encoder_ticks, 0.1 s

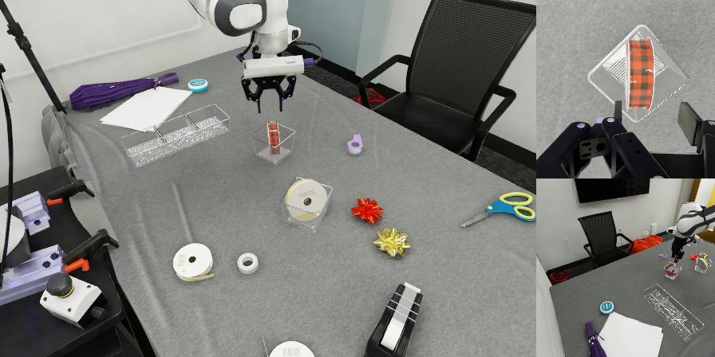R joints -6 40 0 -86 3 127 -68, 707 -66 155, 1 3 -100, -85 53 1, 55. Camera 261 -722 632, 40 62 -68, 81 -58 -5
1978,2508,2050,1068,2081,3495,1277,55

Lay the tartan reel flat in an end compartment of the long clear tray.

1983,2564,2044,1092,2064,3525,1267,55
